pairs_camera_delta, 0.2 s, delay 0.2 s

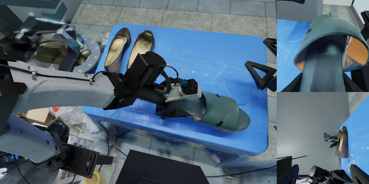R 309 -95 425, -67 -64 39, 13 41 90, 91. L 148 39 500, 89 31 33, -17 90 -40, 66. Camera 708, -13 -39 -91

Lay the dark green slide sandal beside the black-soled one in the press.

R: position x=+0 y=+0 z=+0 grip=+1 | L: position x=-6 y=-3 z=+1 rotation rx=+0.2 ry=-0.6 rz=-0.6 grip=-40
